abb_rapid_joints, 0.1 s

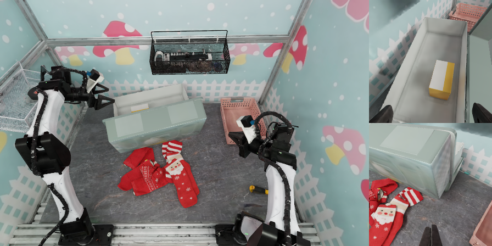R joints -22 61 52 -34 -60 -39, 298 -265 277, 66 67 -34, 71 -71 -1, 0. L joints 10 122 128 -63 57 54, 507 261 295, 45 -76 -47, -86 -50 -1, 81. Camera -120 -78 881, 62 0 -78, 0 -100 0
T_ROB_R: MoveAbsJ [-21.8,61.4,52.3,-34.0,-59.7,-38.9], vmax, fine, tool0;
T_ROB_R: g_MoveTo 0.0;
T_ROB_L: MoveAbsJ [10.3,121.7,127.5,-63.4,56.6,54.2], vmax, fine, tool0;
T_ROB_L: g_MoveTo 81.3;

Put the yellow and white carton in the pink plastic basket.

T_ROB_L: MoveAbsJ [8.8,130.9,136.4,-70.0,51.9,58.7], vmax, fine, tool0;
T_ROB_L: g_MoveTo 73.7;
